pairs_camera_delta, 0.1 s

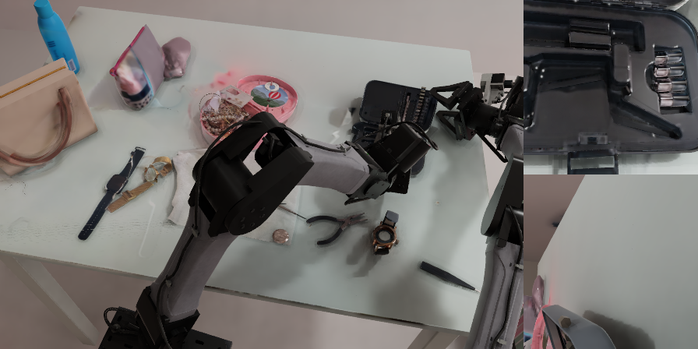R 391 -157 1092, -59 -40 71, 43 59 69, 71. L 248 -11 990, 34 -10 94, 94 14 -32, 43. Camera 843, -1 -58 -81

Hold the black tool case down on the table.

R: position x=+3 y=-10 z=-10 rotation rx=+0.9 ry=+2.6 rz=+0.5 grip=-1 | L: position x=-2 y=+3 z=+15 rotation rx=-0.3 ry=-0.4 rz=-0.6 grip=+1
